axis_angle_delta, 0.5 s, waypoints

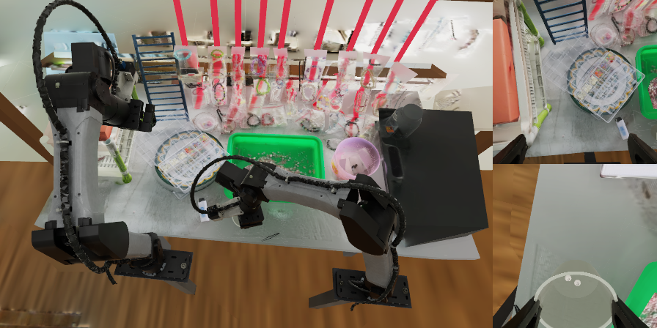R 157 67 41, -5 12 -99, 94 34 0, 65. L 283 356 302, 46 0 -89, -2 -100 -2, 93. Camera -125 49 871, 48 3 -87, 10 -99 2

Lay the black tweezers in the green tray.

right position: 0.0 -0.1 1.3; rotation: -0.66 0.29 0.69 0.6; gripper: 8.4
left position: 0.0 0.0 0.0
